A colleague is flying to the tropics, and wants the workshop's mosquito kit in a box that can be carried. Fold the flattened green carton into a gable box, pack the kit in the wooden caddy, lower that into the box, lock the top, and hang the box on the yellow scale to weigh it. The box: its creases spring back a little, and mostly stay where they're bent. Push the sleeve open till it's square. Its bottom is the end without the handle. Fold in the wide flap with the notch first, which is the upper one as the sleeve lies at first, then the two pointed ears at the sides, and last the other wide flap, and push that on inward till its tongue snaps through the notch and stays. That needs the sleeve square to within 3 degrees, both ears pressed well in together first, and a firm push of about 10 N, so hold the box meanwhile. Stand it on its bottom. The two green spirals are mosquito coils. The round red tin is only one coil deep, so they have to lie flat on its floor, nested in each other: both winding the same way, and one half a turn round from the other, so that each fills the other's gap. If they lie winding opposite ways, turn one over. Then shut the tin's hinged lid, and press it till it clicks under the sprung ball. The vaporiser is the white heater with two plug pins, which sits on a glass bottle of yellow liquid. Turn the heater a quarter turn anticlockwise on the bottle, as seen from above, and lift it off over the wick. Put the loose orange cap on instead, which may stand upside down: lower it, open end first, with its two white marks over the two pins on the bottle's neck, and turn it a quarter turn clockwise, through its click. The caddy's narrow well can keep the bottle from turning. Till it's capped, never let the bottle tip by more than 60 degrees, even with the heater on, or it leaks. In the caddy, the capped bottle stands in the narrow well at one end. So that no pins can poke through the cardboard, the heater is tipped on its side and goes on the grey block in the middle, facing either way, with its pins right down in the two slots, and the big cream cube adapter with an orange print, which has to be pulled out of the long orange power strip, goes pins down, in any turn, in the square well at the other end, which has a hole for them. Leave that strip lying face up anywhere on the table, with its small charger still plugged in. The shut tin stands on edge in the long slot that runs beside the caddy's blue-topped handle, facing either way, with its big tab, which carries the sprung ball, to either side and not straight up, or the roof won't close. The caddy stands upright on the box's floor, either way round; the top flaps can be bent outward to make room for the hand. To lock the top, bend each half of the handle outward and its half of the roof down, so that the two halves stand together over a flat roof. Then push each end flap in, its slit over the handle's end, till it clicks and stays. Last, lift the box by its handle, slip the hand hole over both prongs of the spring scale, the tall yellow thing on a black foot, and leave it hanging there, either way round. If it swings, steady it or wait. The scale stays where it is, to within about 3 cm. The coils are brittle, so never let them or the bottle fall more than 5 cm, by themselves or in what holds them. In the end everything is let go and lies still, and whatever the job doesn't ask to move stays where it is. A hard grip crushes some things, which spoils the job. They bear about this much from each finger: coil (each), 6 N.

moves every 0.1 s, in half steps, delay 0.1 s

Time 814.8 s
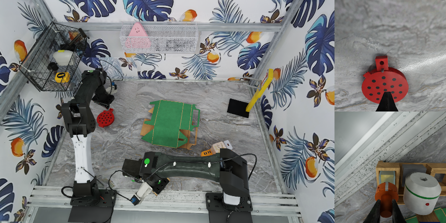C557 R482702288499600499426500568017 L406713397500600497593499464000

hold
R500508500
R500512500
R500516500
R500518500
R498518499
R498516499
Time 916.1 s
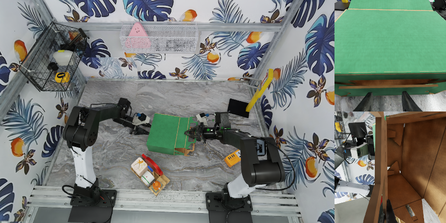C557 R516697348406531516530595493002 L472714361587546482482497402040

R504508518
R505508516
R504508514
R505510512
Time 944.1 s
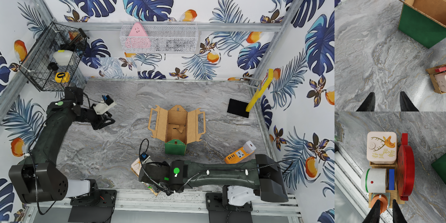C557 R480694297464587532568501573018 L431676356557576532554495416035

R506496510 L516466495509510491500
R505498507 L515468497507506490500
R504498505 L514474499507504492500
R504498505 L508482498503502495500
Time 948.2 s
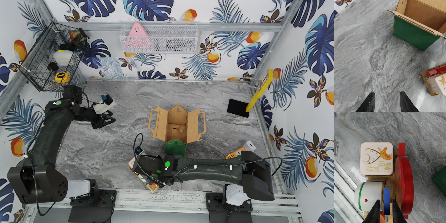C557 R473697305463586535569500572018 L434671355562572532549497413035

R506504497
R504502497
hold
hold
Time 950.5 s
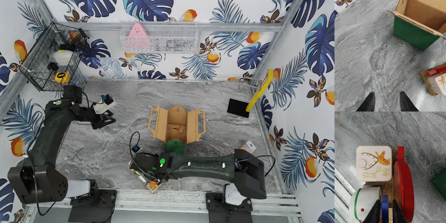C557 R471698307467588534569498572018 L434671355562572532549497413035

R495496502
R496496503
R496496503
hold
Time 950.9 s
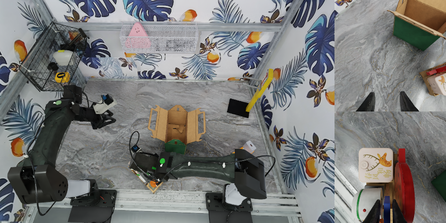C557 R471698307466588534569499573018 L434671355562572532549497413035

hold
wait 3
R502500501500500500482
R502500501500500500482
R502500501500500500493
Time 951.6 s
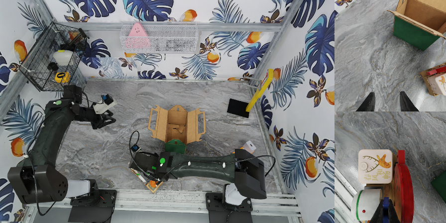C557 R471698308465587534569499572007 L434671355562572532549497413035

R503500499500500500493
R503500499500500500493
hold
R501490498
R501482498
R500458500
R502432501
R501402503
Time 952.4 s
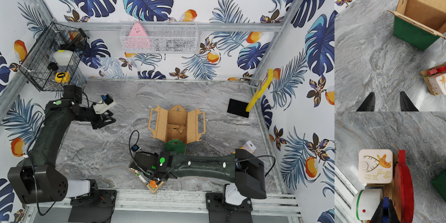C557 R472697307467589533569498573007 L434671355562572532549497413035

R493376508502500508493
R489358512505502512493
R493354512505502512493
R501360510504502509493
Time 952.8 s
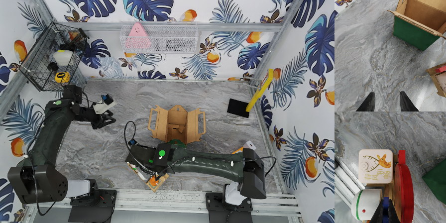C557 R471682308468589532568498573007 L434671355562572532549497413035

R507370508504502505493
R511378506
R512380507
R513392505
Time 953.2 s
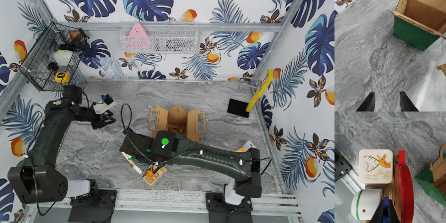C557 R470663309467589532569499573007 L434671355562572532549497413035

R515404506
R514438503
R512464502
R510480503
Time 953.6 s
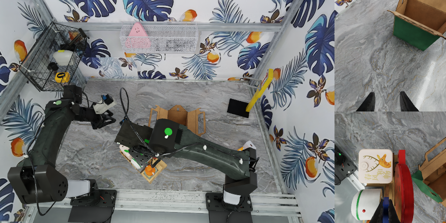C557 R471651309467589532569499573007 L434671355562572532549497413035

R503480504503500506493
R494474506505500512493
R492472507506502514493
R492472507506502514493
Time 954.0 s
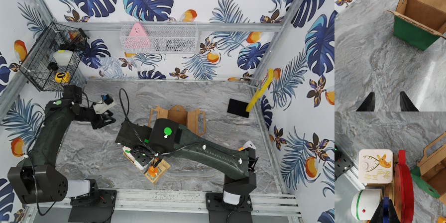C557 R473653309470590531568497573007 L434671355562572532549497413035

R493472505505502512493
R495474504505502512493
R498478504504502509493
R501484503503502506493
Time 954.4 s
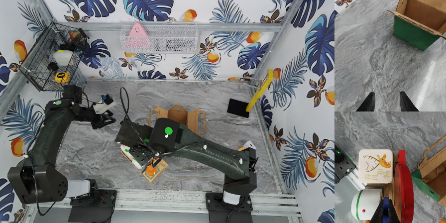C557 R471651309467589532568499573007 L434671355562572532549497413035

R504488502
R504492502
R504494502
hold
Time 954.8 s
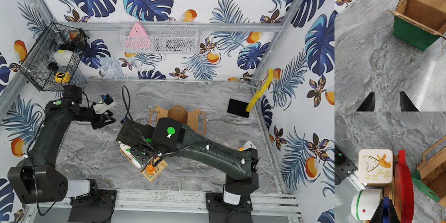C557 R472650309466588533569499573007 L434671355562572532549497413035

hold
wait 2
R519486524502514501493
R540474549502528501493
R562474579505548503493
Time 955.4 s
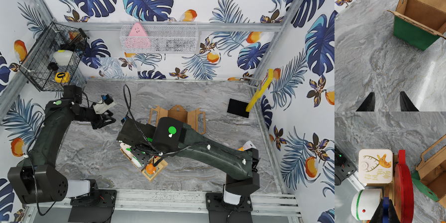C557 R472648311465587535570500571007 L434671355562572532549497413035

R577488598506560501493
R586508601506566497493
R588516598505566496493
R591520592504566493493
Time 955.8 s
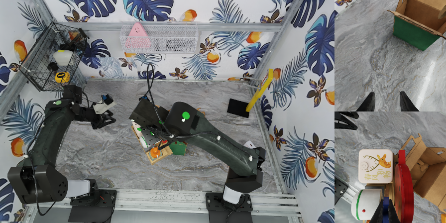C557 R483643326472584547588502548007 L434671355562572532549497413035

R591520592504566493493
R592520590504566493493
R593520589505566491493
R581520578503558490493
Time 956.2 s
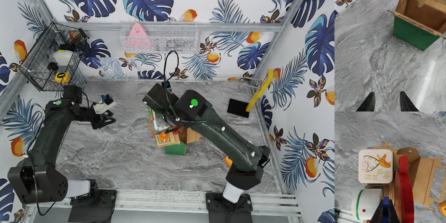C557 R497642341488582556599503516007 L434671355562572532549497413035

R566522567501550489493
R537524545499532488493
R515528526498518487493
R505530512496508486493
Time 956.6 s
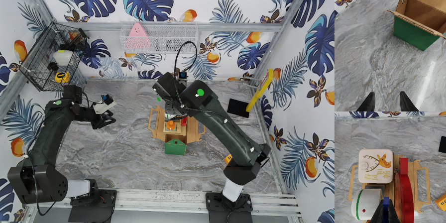C557 R507641350501580560600504493007 L434671355562572532549497413035

R501528507493504487493
R501528507493504487493
R501528507496504486493
R501526507495504488493
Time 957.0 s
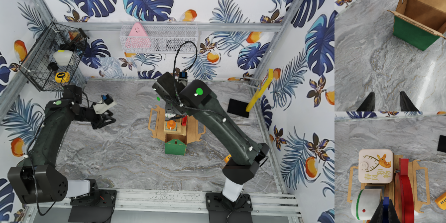C557 R507642351502581559600504491007 L434671355562572532549497413035

R504518505497502489493
R504512500498500492493
R505504498
R504500497
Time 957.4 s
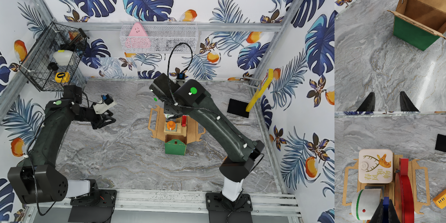C557 R507645352506581558599500490007 L434671355562572532549497413035

hold
hold
hold
hold
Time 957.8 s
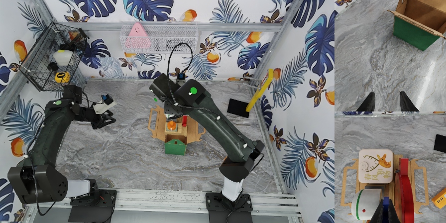C557 R507645352507581558599499490007 L434671355562572532549497413035

hold
R499508502495498502493
R497516505490496501493
R498522512486496501493
R496528516482494504493
R495530518484496505493
R492526514489496508493
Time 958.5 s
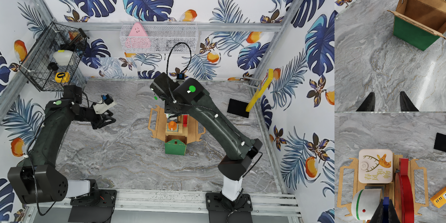C557 R508648354508584554599496490007 L434671355562572532549497413035

R488522509493496510493
R486524506493496510493
R486516504494496511493
R492510502496498512493
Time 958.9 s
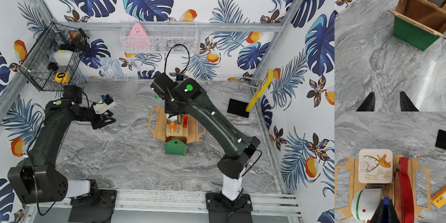C557 R507652355509585551599495491007 L434671355562572532549497413035

R495510502496498512493
R497510501494498511493
R499502497496498512493
R499494493497498510493
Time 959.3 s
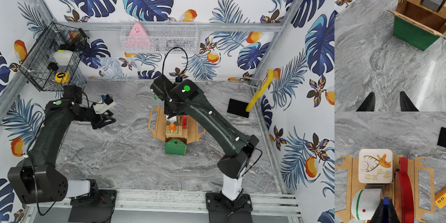C557 R507656356510586549599494491007 L434671355562572532549497413035

R499490493499498511493
R500486491499498511493
R499488493499498511493
R500486491499498511493
R500486491499498511493
R500488491499498511493
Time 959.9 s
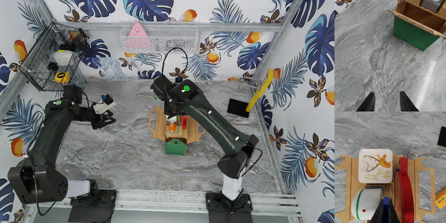C557 R507656356510587549599494491007 L434671355562572532549497413035

R499488493499498511493
R500490496498498508493
R498496499
hold
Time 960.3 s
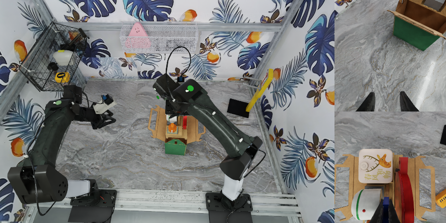C557 R508655355506587549600498491007 L434671355562572532549497413035

R496500500
hold
hold
hold
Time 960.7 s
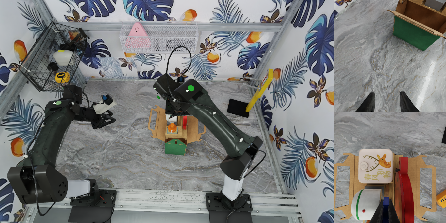C557 R507655355505588548600499492007 L434671355562572532549497413035

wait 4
R494500506504502502493
R492504511507504504493
R492514511507502504493
R494524511505502503493
R500530504
R504526502
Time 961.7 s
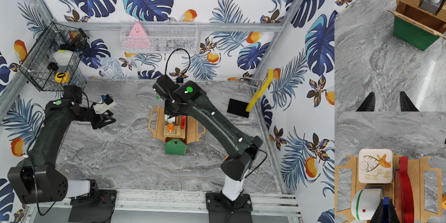C557 R506658356504587549600500492007 L434671355562572532549497413035

R504524502
R504522502
R501522503
R500524504
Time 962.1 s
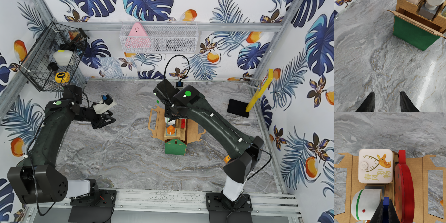C557 R506662356504587549600500492007 L434671355562572532549497413035

R498526504
R497530505505502503493
R496540507507502504493
R498548508507502504493
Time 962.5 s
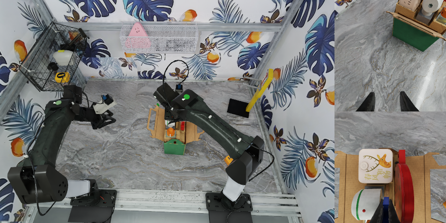C557 R506667356504587549600500492007 L434671355562572532549497413035

R498552508507502504493
R498554508507502504493
R496554507507502504493
R498554508507502504493
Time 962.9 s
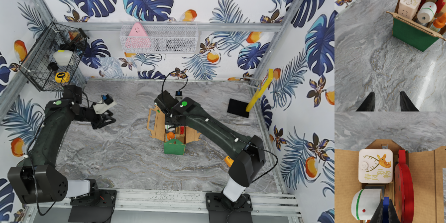C557 R506678356505587549600499492007 L434671355562572532549497413035

R498552508507502504493
R499552506507502504493
R499532506507502504493
R503528504507502504493
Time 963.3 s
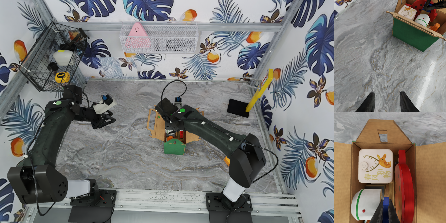C557 R506688356505587549600499492007 L434671355562572532549497413035

R503524504507502504493
R506528501
R507520499
R507516499503502499493
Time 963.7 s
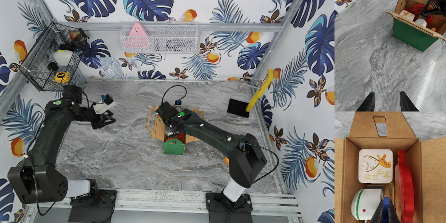C557 R506692356504587549600500492007 L434671355562572532549497413035

R507512499
R507514499
R511520497501502498493
R512520495
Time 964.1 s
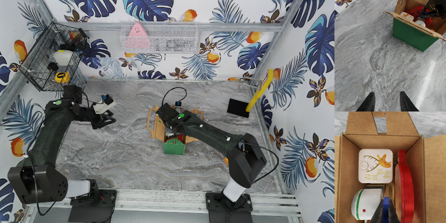C557 R506694356504587550600501492007 L434671355562572532549497413035

R511520497
R511516497499502497493
R511512497
R511510497
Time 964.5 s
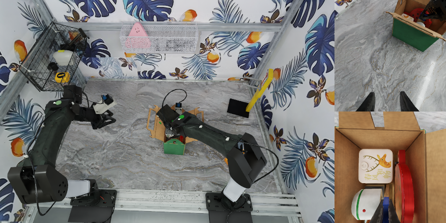C557 R506696355504587549600500492007 L434671355562572532549497413035

R511510497
R511510497
R511510497
R511510497
R511510497
R509510496
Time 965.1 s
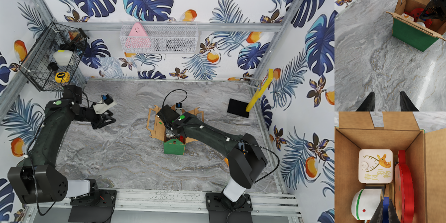C557 R506696355503587550600501492007 L434671355562572532549497413035

R508510498
R508510498498502495493
R508510498497502494493
R508510498498502495493
R508510498
R508510498
R506508497
R506508497
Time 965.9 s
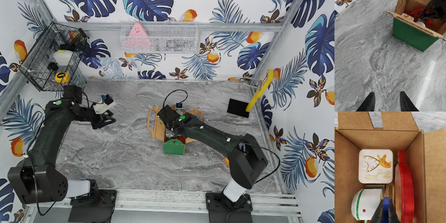C557 R507696355503586550600501491007 L434671355562572532549497413035

R506508497
R505508496
R505508496
R504508497
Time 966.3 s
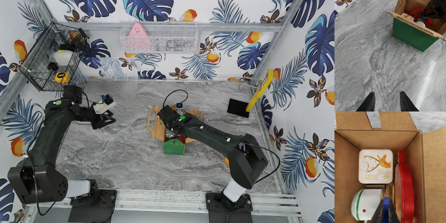C557 R507696355504586551600501490007 L434671355562572532549497413035

R504508497
R504506497
R504506497
R502504496
R500504496
R500504496
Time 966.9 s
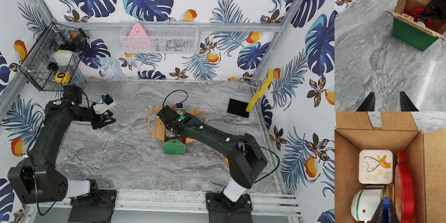C557 R507696356505586551599500490007 L434671355562572532549497413035

R502504496
R502504496
R502504496
R502504496
R502504496
R502502496
R500502496
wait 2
R499502497497498501514 L507470499496494495500
R499502497498498499509 L515440501492488493500
R498500499497498501507 L541442504479468480500
R491496500499500506500 L560462507464448469500
R491480500499500506500 L571492504449434459507
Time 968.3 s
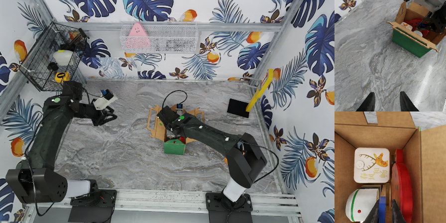C557 R509697355508586550599497490016 L438665355564570532554490416035

R491466500499500506500 L569498510445426454507
R490450501499500506500 L567492518445422450507
R490438501501500507500 L568488525447422446500
R492416502501500507500 L567484527447424442500
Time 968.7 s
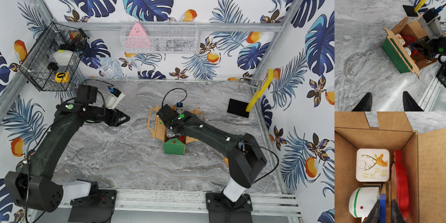C557 R509694355508587549599496490016 L451667353568566532570456443044

R493396501501500507500 L568480530448426440500
R494366499501500510500 L559502530453434443500
R497350496500500509500 L555522529460442447500
R536384483487506532511 L538532534477456463500
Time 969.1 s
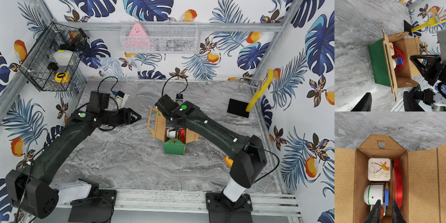C557 R507677356506586551600498490016 L462671352573559534567428483045

R574428472475510555511 L532524542493470476500
R606476459472508578518 L521494545509480484500
R598478453483502595512 L510488540512488491500
R570470454508492607513 L503486529512490495500
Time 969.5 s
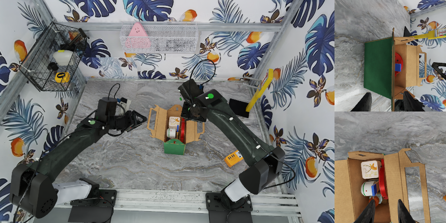C557 R526668355494591542596517476035 L467678354575555538559420499045

R548458469531484612507 L501490523508492498500
R530474482548478601500 L499494520507494499500
R520482493561474590500 L499496515506496501500
R480488512555470562500 L500498513506496501500
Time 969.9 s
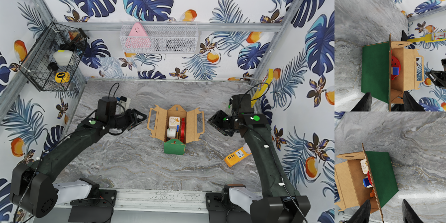C557 R546674346460578548574558467044 L467676356575553541558419499045

R451482528547468539500 L500498509
R444458536543470521500 L500500504
R457452529537478515500
R472456519527486512500
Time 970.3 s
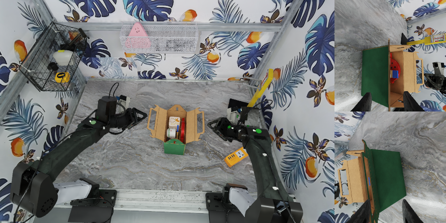C557 R544678347445564553565573479044 L467676358574552544558419497045

R475462512522488510500
R477464508519488510500
R478466507518488509500
R482470504516490509500
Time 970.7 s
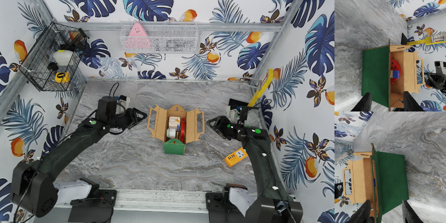C557 R543676349443560555564575485044 L467676358574552544559419497045

R486476501512492507500
R491484500507496504500
R496492500
hold
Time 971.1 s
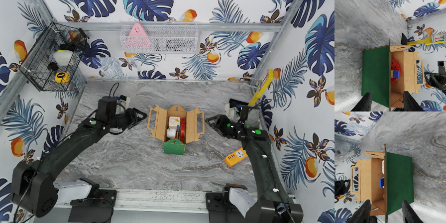C557 R541673349439555557562578492044 L467676357574552544559419497045

hold
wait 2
R491502509498498499500 L515500501500502504500
R481504519499496497500 L531500501499504511500
R476510528 L538504509501504512500
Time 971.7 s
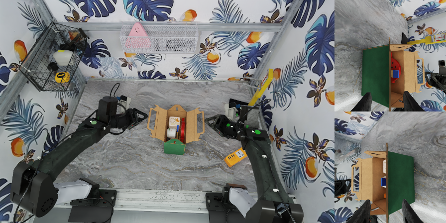C557 R539673349437555555562578493044 L469677357573553542559420497045

R479514534 L533498518503500506500
R487512536502504496500 L524498527507496504500
R488514535503506495500 L523496528506496501500
R496514528500506496500 L517486527508496498500
